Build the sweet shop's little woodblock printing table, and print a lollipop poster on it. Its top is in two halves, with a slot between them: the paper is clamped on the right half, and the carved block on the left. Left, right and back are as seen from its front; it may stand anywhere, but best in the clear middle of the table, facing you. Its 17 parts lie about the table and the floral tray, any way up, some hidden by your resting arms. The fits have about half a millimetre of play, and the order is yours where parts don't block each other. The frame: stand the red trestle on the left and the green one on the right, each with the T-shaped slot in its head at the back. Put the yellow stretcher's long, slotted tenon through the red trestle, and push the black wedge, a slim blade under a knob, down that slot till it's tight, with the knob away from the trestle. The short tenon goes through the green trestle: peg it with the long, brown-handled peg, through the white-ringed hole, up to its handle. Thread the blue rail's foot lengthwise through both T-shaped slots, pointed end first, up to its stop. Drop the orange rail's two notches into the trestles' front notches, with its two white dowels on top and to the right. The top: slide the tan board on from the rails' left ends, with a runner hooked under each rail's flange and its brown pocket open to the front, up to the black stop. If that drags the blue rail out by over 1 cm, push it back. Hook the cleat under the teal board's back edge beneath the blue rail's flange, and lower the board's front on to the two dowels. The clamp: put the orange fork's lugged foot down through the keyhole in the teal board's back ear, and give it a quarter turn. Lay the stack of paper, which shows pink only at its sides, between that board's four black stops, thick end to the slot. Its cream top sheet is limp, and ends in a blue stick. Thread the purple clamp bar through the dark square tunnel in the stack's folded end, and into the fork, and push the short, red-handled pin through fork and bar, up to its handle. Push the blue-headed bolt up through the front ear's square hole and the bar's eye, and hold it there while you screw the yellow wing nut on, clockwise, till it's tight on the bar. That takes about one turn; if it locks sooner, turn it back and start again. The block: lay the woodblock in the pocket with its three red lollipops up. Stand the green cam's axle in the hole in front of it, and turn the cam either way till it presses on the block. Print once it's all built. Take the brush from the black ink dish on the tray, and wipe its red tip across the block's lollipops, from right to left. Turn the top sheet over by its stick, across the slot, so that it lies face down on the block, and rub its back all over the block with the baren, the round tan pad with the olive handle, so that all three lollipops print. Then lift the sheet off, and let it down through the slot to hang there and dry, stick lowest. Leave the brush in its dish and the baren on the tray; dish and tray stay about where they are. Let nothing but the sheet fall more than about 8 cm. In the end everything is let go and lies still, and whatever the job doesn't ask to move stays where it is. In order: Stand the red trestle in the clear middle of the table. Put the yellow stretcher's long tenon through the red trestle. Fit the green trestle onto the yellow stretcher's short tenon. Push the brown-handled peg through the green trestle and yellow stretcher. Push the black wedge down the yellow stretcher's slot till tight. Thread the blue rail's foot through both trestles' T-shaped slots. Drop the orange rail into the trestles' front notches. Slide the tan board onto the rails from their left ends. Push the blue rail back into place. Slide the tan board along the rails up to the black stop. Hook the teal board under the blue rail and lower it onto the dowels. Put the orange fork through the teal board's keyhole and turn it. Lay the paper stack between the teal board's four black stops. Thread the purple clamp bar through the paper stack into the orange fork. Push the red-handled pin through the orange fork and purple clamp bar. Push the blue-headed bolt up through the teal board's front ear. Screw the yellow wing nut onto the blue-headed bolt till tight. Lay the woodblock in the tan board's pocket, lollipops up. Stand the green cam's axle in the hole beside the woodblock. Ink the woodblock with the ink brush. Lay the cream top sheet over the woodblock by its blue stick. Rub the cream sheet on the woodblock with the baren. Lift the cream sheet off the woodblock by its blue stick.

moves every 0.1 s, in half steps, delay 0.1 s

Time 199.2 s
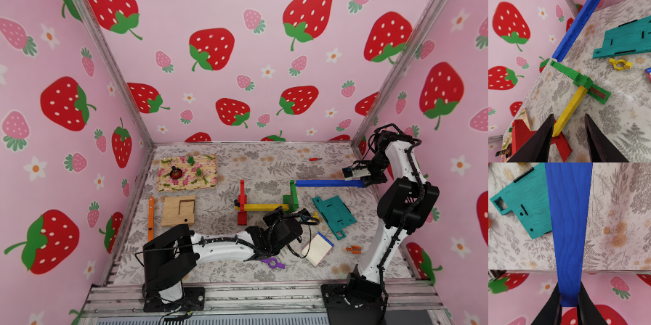C550 R626689376499600498500502600019 L538684343535549580554560441044

hold
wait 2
R496500499
R490500499
R486500498
